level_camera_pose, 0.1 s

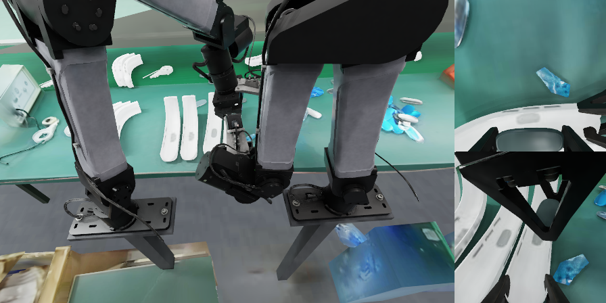R -3 435 382, -16 35 92, 98 -1 18, 37. L 12 398 457, 25 97 -3, -12 0 -99, 62. Camera 458, -3 77 64, 100 3 0
R499609346484535592598499518037 L503599364525597497488500401062

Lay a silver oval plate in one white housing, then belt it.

R499609345484535592598499518000 L502602365525597497492499400047
